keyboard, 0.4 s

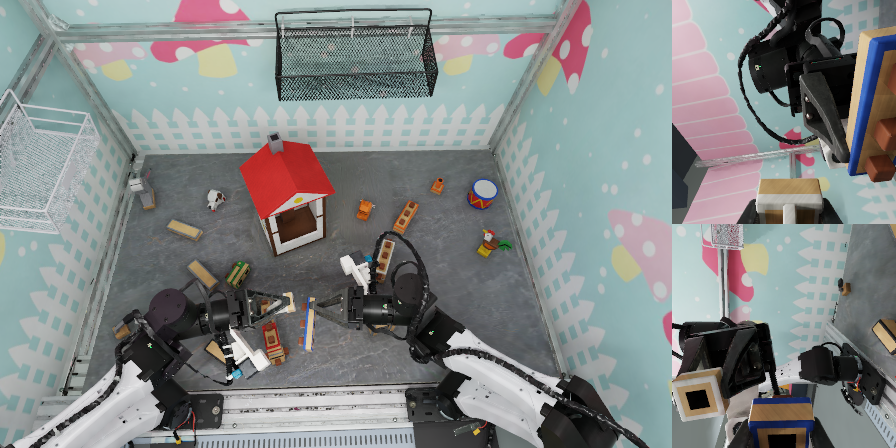R -24 746 255, -100 7 5, 7 99 10, 31. L -82 691 244, 98 -5 19, 1 98 22, 30. Camera 986, 1 86 51, 100 -2 0

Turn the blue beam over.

R> a9 f39 w19 k2 e3 l11 x31 L> a11 r13 i3 q2 l2 x30
